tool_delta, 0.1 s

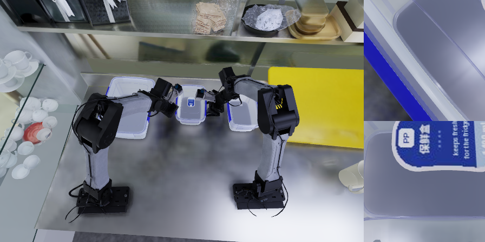R 129 792 517, -54 84 4, 8 1 100, 70. L -32 799 517, 40 84 37, 74 -5 -67, 0. Camera 837, 1 87 49, 100 -1 0

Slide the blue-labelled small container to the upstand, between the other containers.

R487502488501490498499 L504495495502498507500
